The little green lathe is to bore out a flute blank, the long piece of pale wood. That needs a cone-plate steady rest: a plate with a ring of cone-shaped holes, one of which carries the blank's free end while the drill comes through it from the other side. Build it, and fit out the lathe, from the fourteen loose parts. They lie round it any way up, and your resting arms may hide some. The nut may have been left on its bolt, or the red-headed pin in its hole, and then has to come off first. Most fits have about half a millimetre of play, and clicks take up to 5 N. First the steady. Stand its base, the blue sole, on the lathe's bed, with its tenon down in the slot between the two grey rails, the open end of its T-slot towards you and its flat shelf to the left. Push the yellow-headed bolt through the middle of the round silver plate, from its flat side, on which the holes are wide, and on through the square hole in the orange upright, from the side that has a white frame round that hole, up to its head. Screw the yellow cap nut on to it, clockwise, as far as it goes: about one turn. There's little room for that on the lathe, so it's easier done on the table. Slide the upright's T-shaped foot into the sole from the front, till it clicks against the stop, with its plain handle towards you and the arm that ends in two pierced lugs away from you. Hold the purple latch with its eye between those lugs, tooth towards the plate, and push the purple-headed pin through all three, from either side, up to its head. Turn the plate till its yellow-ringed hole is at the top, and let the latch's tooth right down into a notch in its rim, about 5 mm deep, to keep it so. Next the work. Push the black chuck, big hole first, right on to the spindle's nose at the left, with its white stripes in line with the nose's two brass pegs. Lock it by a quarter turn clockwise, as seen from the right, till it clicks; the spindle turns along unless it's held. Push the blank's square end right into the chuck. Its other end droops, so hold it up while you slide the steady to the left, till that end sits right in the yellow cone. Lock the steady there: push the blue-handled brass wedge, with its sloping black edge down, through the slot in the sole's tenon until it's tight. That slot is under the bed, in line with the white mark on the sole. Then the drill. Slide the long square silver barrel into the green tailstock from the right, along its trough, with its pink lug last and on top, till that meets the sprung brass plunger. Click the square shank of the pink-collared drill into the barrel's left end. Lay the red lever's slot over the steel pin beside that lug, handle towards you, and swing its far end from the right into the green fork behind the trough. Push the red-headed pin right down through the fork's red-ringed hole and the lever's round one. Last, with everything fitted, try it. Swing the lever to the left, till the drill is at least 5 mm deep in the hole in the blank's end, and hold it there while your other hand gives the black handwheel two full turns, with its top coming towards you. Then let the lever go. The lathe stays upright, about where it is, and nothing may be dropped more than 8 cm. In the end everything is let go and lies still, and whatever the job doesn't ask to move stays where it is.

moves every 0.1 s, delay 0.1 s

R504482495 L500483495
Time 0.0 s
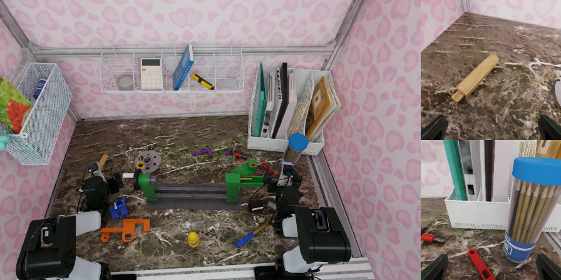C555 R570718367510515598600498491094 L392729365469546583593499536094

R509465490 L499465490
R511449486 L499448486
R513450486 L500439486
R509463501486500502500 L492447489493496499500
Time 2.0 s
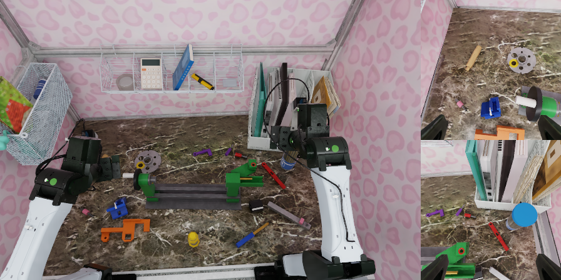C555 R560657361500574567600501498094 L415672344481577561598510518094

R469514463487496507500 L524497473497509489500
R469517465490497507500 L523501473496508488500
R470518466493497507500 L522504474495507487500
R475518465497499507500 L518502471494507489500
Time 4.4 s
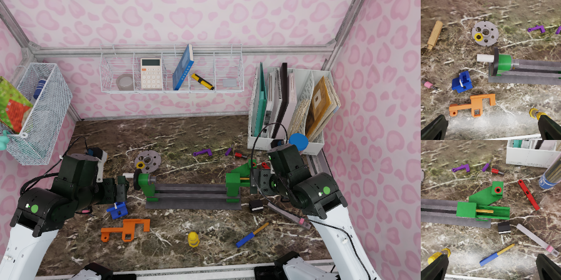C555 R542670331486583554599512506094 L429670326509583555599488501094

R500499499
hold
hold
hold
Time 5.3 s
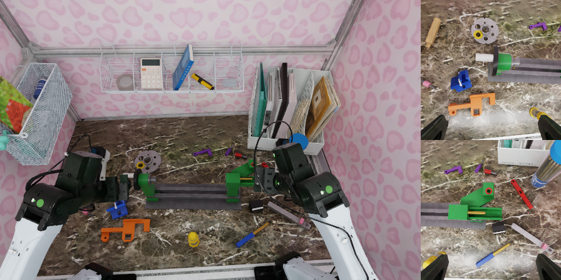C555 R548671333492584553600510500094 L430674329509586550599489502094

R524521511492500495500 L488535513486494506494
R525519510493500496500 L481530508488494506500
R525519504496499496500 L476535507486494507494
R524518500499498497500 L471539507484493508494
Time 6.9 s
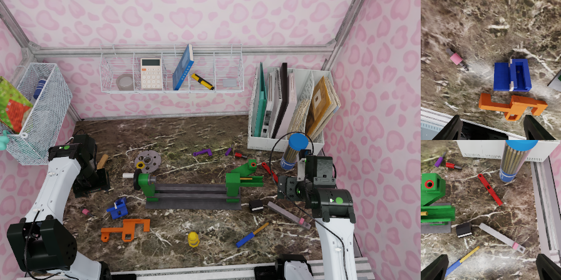C555 R568683332504584554600499494094 L399711336492600494594510534064

L482530489475493492500
L492529497476492488500
L513521505481496487500
L526512506486498488500
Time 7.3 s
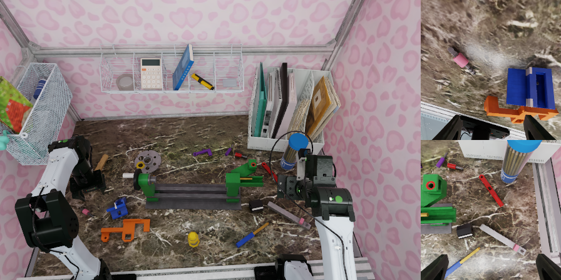C555 R568683333503584554600500495094 L393721337500597475591510540064

L532504505489500489500
L531501502490499491500
L522501495490499493500
L518503490490498495500
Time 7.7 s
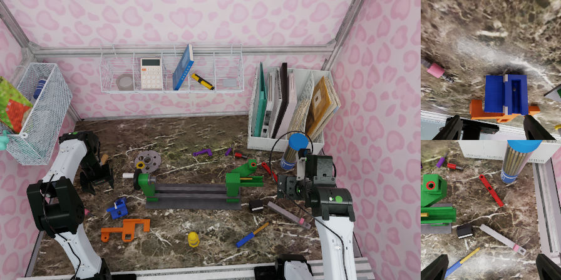C555 R568683333503584554600500495094 L400724344508596472592503538064

L516504488490498496500
L516504489491499497500
L516505490491499497500
L514504491491499498500
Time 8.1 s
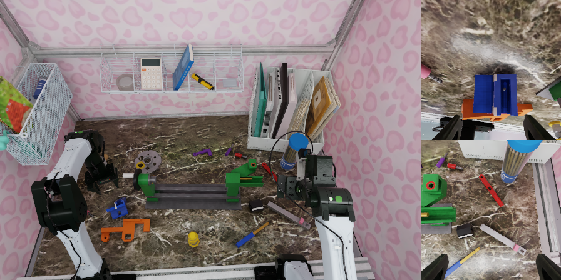C555 R568683333503584554600500495094 L404725345511595470592501538064

L512504491492499498500
L511504492492499498500
L511504491493499498500
L509504491493499498500
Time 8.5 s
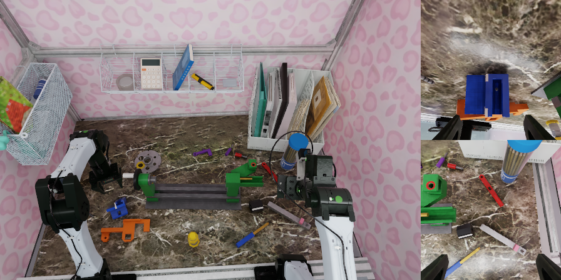C555 R568683333503584554600500495094 L407726345512594469593500538064

L506503491493499498500
L504503490493499499500
L503503490493499499500
L503503490493499499500
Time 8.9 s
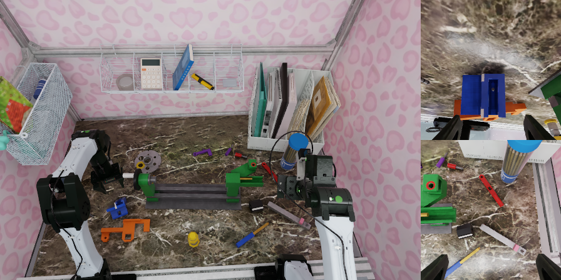C555 R568683333503584554600500495094 L408726346513594469593500538064

L503503490493499499500
L503502490493499499500
L502500491495499500500
L502498494497499500500
L501498496
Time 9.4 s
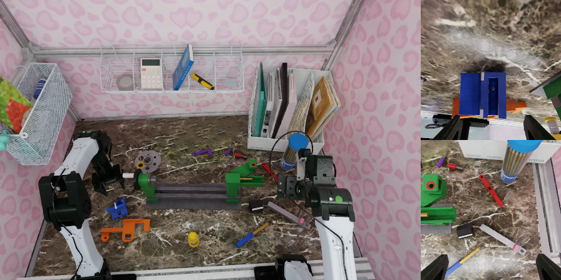C555 R568683333503584554600500495094 L409727344514593465592501539064

L500498498
hold
hold
hold
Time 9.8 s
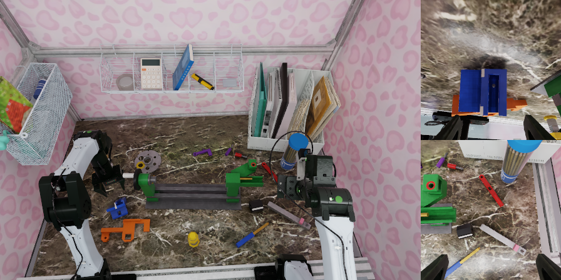C555 R568683333503584554600500495094 L409727343514592463592501539064

hold
L502509497
L503516494500501500500
L505521492
L504516497
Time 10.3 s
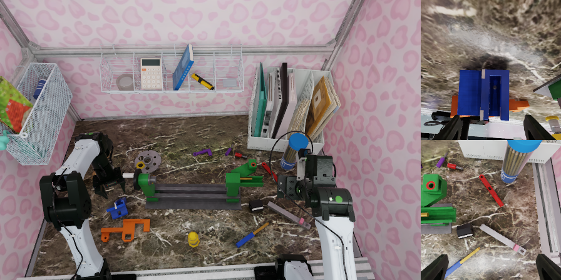C555 R568683333503584554600500495094 L410730341514591461592502539064

L503514501504500500500
L502512502505500500500
L502511501504500500500
L502509501504500500500
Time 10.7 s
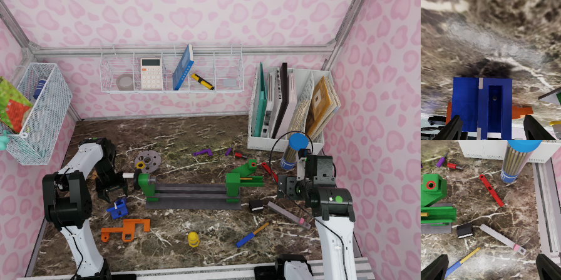C555 R568683333503584554600500495094 L411735339514590460592502538064

L501505503504500500500
L501505501504500500500
L501506501504500500500
L502507499503500500500
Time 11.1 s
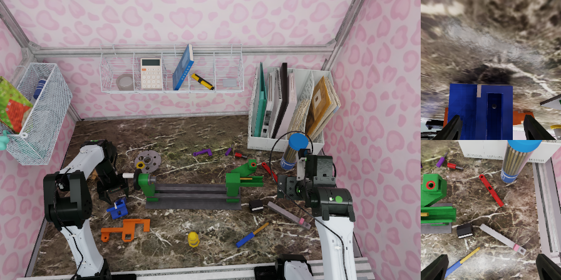C555 R568683333503584554600500495094 L411737339514591460592502539064

L502504501504500500500
L502501502504500500500
L501500500503500500500
hold
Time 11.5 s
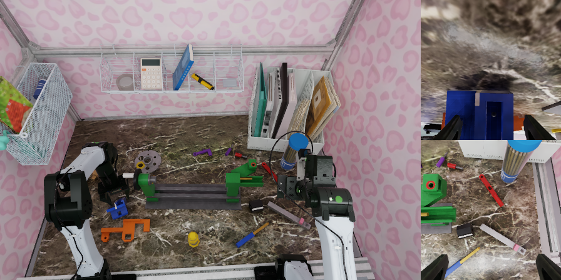C555 R568683333503584554600500495094 L411739339514591461592502539064

L501498500
L501498499
L501498499
L501498499
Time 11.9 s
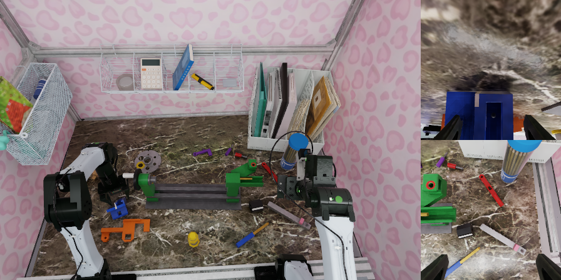C555 R568683333503584554600500495094 L411739339514592463592501539064

hold
hold
hold
hold
L500499500500500500460
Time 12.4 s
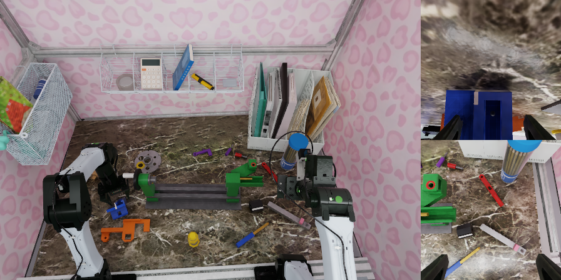C555 R568683333503584554600500495094 L412739339514592463592501539064

L500499500500500500460
L500500500500500500460
L500500500500500500465
L500500500500500500465
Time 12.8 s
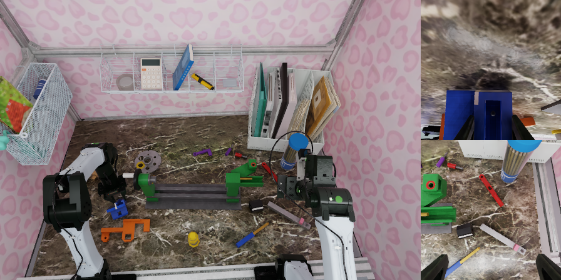C555 R568683333503584554600500495094 L412739339514592463592501539037

L500500500500500500465
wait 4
L500491500
L500482500
L500473500
L500465500
L496466512499498504490
L493471524498496507490
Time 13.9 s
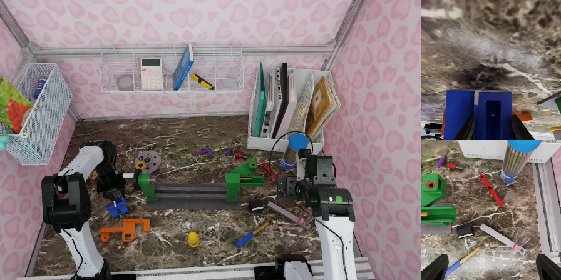C555 R568683333503584554600500495094 L411735340514593465592501539037

L490480529496494509490
L496494530496495511490
L501502526497497512490
L507501528500498513490
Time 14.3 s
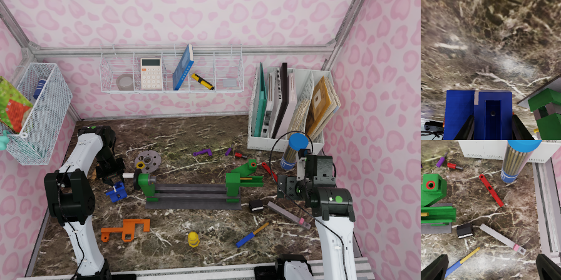C555 R568683333503584554600500495094 L411728353510595471590504544037

L513495531505500513490
L516493532509500513490
L517493530510500512490
L520491528511501511490
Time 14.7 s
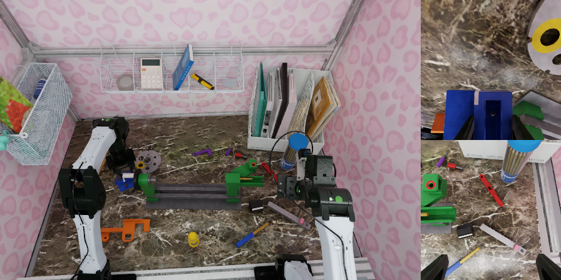C555 R568683332503584554600500495094 L417727364501598479590508543037

L522491530513501510490
L523490530514502509490
L525488530516502508490
L527486530517502507490
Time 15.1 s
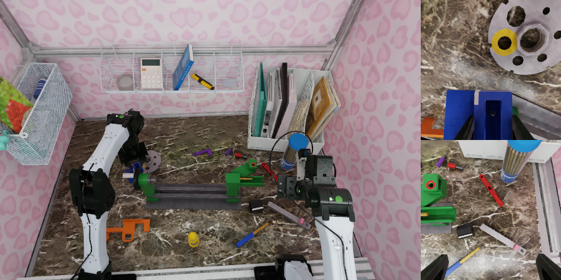C555 R568683332503584554600500495094 L428723371495599490591509541037

L528484529518502507490
L517488525515501506490
L518486524516501505490
L520483523517501504490
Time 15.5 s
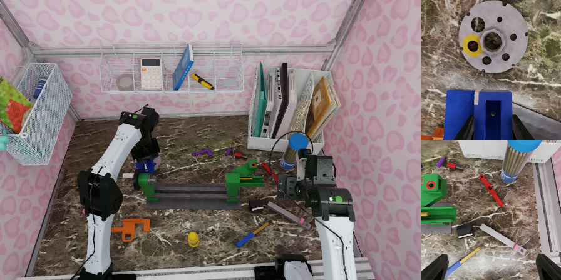C555 R568683332503584554600500495094 L439719375492600502593507537037

L526476525520502503490
L519476523518502503490
L530466522522503501490
L538456521526504499490
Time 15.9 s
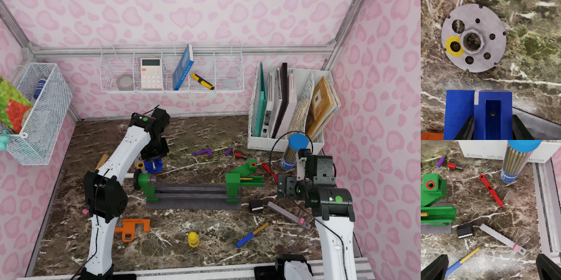C555 R568683332503584554600500495094 L447718376490599510594506534037

L547445516530506497490
L554435511533507495490
L548436506531506494490
L538442504529505495490
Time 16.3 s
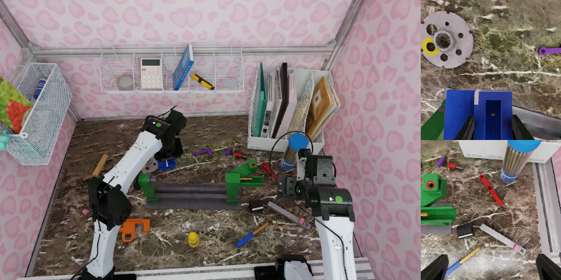C555 R568683332503584554600500495094 L463710375494596526597500525037

L530451505526503495490
L523459500525504496490
L523460496526505496490
L522459492526506495490
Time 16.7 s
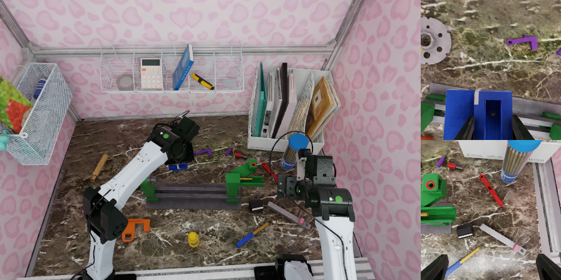C555 R568683332503584554600500495094 L474703368499593537599495515037

L516466491525507496490
L506476493523506497490
L497486494521506499490
L490494500519504501490
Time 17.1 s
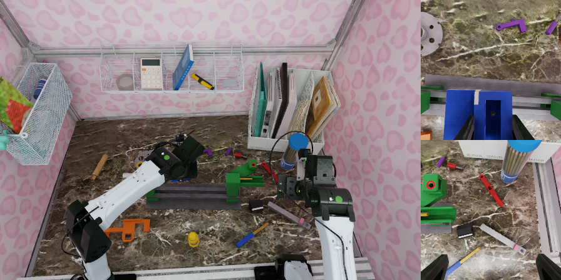C555 R568683332503584554600500495094 L477703355503590544600495504037

L489497505518504501490
L489498508517503501490
L497489515517502499490
L499489517516502498490
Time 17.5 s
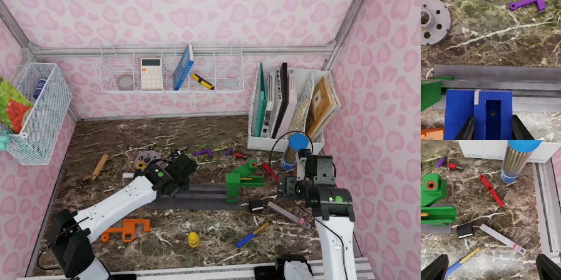C555 R568683332503584554600500495094 L470712347499590544600501499037

L501489520516501498490
L498492518515501498490
L498491518515501499490
L501485521515500498490
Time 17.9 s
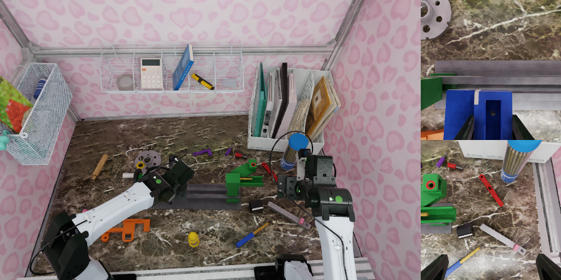C555 R568683332503584554600500495094 L467717344498590544600503497037

L505483524516500497490
L507482526516499496490
L507484525515499496490
L506482525515499497490
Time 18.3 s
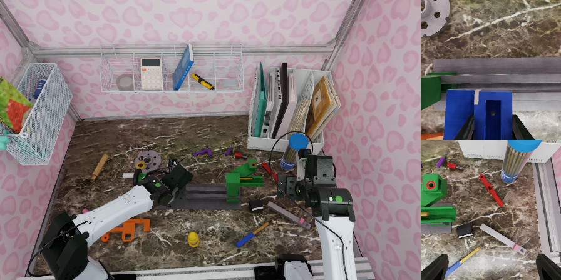C555 R568683332503584554600500495094 L467720344498590544600504496037

L506483525515499497490
L506484525514499497490
L506486524514498497490
L506486524514498497490
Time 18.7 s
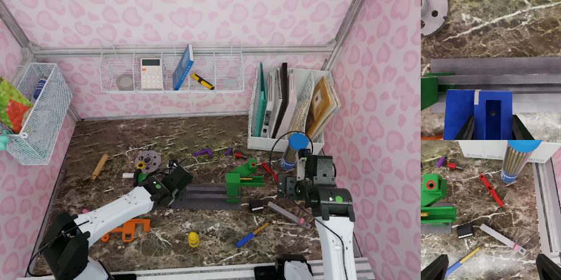C555 R568683332503584554600500495094 L467722344499589545600504495037

L506485524514498497490
L506483524514498498490
L506480525514498498490
L506480525514498498490
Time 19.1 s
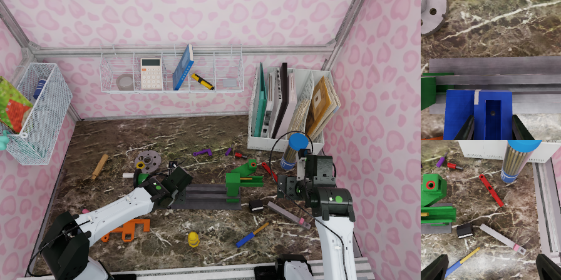C555 R568683332503584554600500495094 L467723344499589545600503495037

L506480524513498497490
L507480524513498497490
L507481523513499497490
L507481522513499497490
L507481522512499497490
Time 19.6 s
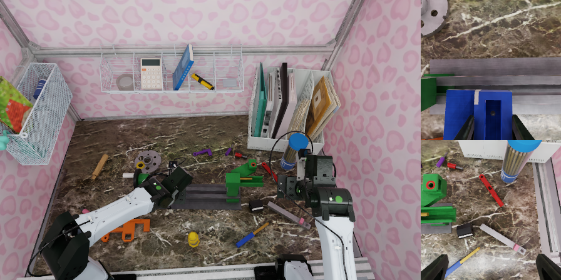C555 R568683332503584554600500495094 L467723344499589546600504495037

L508482522512499497490
L508482522512499497490
L508482521512498497490
L507482521511498496490
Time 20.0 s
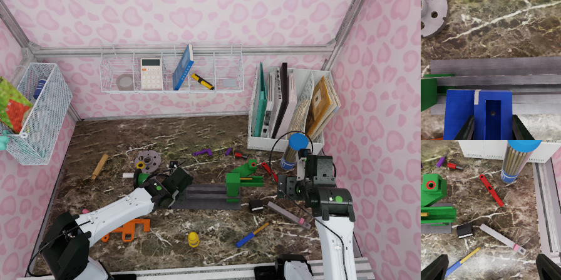C555 R568683332503584554600500495094 L467723344498588547600505494037

L507483520511498496490
L508484520510498495490
L508484519509498495490
L508485517508498495490
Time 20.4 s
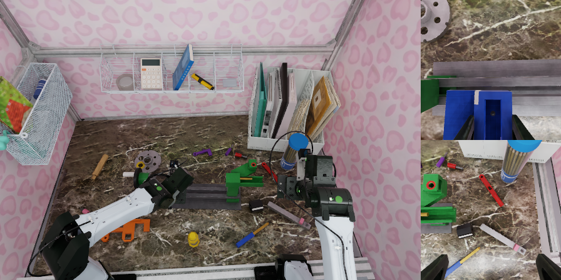C555 R568683332503584554600500495094 L467722345497587549600506494037

L507487516508498495490
L507488515507497494490
L507489514506497494490
L507489514506497494490
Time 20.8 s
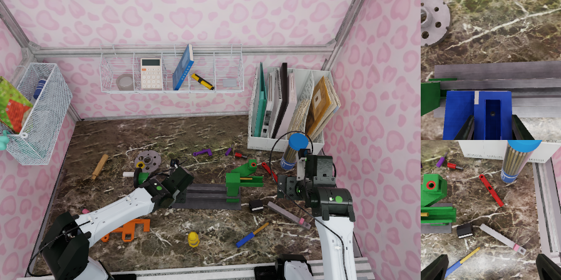C555 R568683332503584554600500495094 L467721346497586550600507493037

L507489514507497494490
L507489514507497494490
L507489514506497494490
L507489514506497494490
L506489514506497494490
L507489514507497494490
L507489514507497494490
L506489514506497494490
L505491509505498495490
L504493505503499497490
L502495501501499498490
L500497496499500500490
L500494496
L500492496
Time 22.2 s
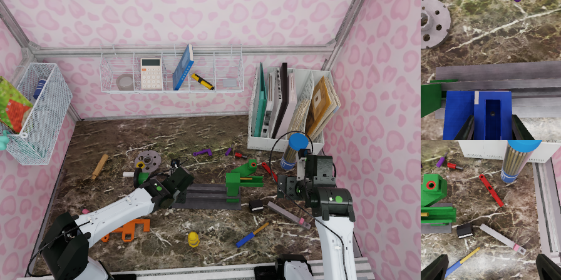C555 R568683332503584554600500495094 L467720346497585552599509492037

L500492493497499498490
L499497486493500498490
L497502481490501499490
L497503480488501500490
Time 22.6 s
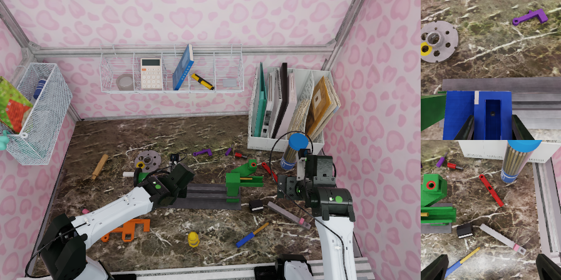C555 R568683332503584554600500495094 L468714350497580559600508495037

L497507482489501499490
L497510485491500498490
L496513487493500497490
L497514490494499496490
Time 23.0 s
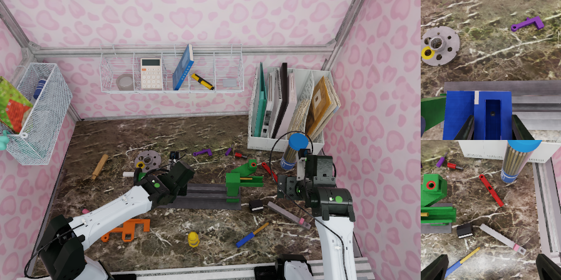C555 R568683332503584554600500495094 L468711352497579561600507495037

L497515490495499496490
L498519490495500496490
L498521490495500496490
L499520491495501495490
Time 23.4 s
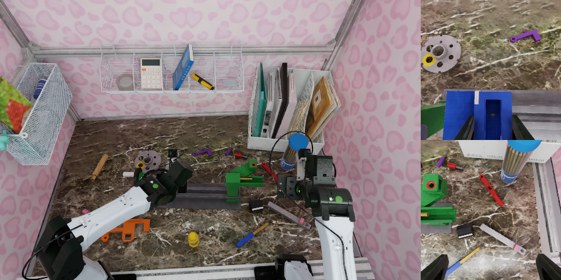C555 R568683332503584554600500495094 L468709354498575566600504498037

L500521489494501496490
L500523486492502497490
L500526484491502498490
L500528482490502498490
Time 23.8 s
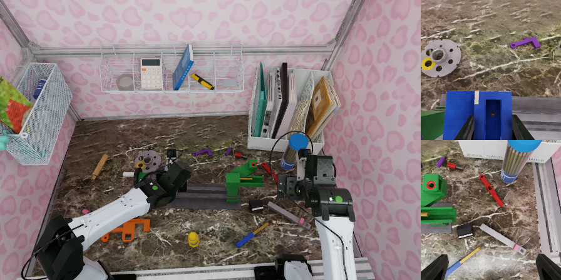C555 R568683332503584554600500495094 L468710356499572569600502500037

L500527482489503499490
L500525482489503499490
L500524482489503498490
L500524481488503499490
